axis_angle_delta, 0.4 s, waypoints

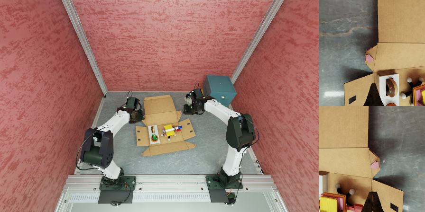R 430 -118 115, 32 35 -88, 20 -93 -30, 0. L 376 202 116, 44 -21 -87, 14 -94 30, 0. Camera -130 85 869, 64 -2 -77, -1 -100 2

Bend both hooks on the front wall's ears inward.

right position: -17.1 -7.1 -2.9; rotation: -0.27 0.94 0.21 25.5
left position: -18.5 0.6 -3.1; rotation: -0.07 0.97 -0.22 26.3
